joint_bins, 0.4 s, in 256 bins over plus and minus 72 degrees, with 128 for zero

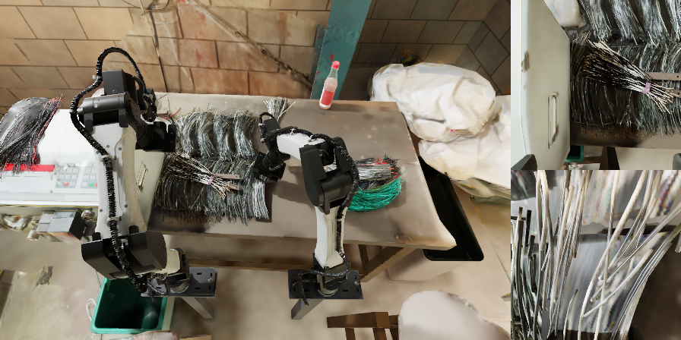R joints 21 114 77 -44 -15 38, 353 -27 34, 5 29 -96, -27 -92 -29, 44. L joints 13 77 98 -84 5 11, 272 257 312, 45 1 -89, 0 -100 -1, 94. Camera -187 -4 877, 56 0 -83, 1 -100 1

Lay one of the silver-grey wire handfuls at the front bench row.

127 128 128 128 128 128 97 128 128 128 128 128 128 255
